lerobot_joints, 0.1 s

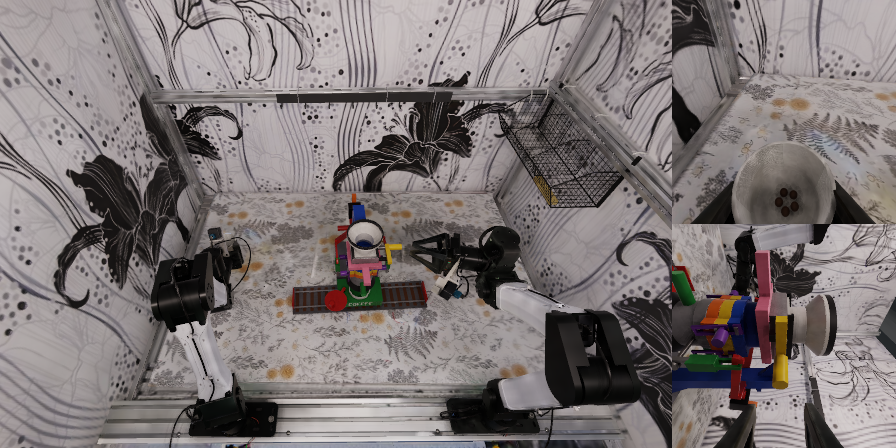R joints 2 83 37 46 -76 -90, 314 -136 261, 22 97 0, 0 0 100, 36. L joints 15 119 41 61 5 -1, 476 410 72, 95 15 -29, 16 -99 0, 59. Camera -129 58 897, 64 0 -77, -1 -100 -1
{"right_j1.pos": 1.7, "right_j2.pos": 83.3, "right_j3.pos": 37.5, "right_j4.pos": 45.8, "right_j5.pos": -75.6, "right_j6.pos": -90.5, "right_grip.pos": 40, "left_j1.pos": 15.1, "left_j2.pos": 118.7, "left_j3.pos": 40.5, "left_j4.pos": 60.8, "left_j5.pos": 4.6, "left_j6.pos": -0.8, "left_grip.pos": 65}

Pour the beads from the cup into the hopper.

{"right_j1.pos": 1.7, "right_j2.pos": 83.3, "right_j3.pos": 37.5, "right_j4.pos": 45.8, "right_j5.pos": -75.6, "right_j6.pos": -90.5, "right_grip.pos": 39, "left_j1.pos": 15.0, "left_j2.pos": 117.4, "left_j3.pos": 39.9, "left_j4.pos": 61.4, "left_j5.pos": 4.6, "left_j6.pos": -0.8, "left_grip.pos": 21}
